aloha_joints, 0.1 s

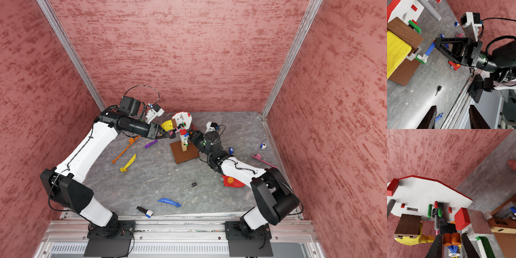R joints 31 87 47 28 -4 67, 394 -49 227, 79 57 -22, 7 -44 -89, 19. L joints -18 93 97 -61 46 -3, 317 66 310, 11 -80 -58, -55 -54 64, 37. Camera -124 -60 889, 64 0 -77, 0 -100 0
[-0.314, 1.629, 1.693, -1.066, 0.806, -0.056, 0.41, 0.546, 1.526, 0.817, 0.491, -0.073, 1.172, 0.21]

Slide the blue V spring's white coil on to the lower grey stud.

[-0.314, 1.629, 1.693, -1.066, 0.806, -0.056, 0.40, 0.532, 1.513, 0.847, 0.528, -0.059, 1.157, 0.00]
